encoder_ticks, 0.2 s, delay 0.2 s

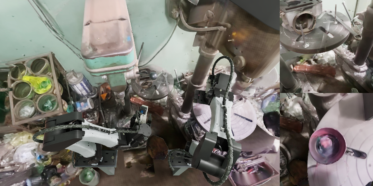R joints -22 64 50 -44 -6 -10, 267 -330 97, 51 -10 -85, -19 -98 0, 93. L joints -77 78 20 24 -53 -27, 197 -15 57, 89 -31 -33, -33 -94 -2, 51. Camera -184 -11 817, 56 3 -83, 1 -100 -3
1793,2779,2614,1542,1983,1937,93,1174,2931,2277,2320,1445,1744,51

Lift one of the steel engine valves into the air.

1793,2779,2614,1542,1982,1938,93,1165,3013,2312,2472,1378,1809,50
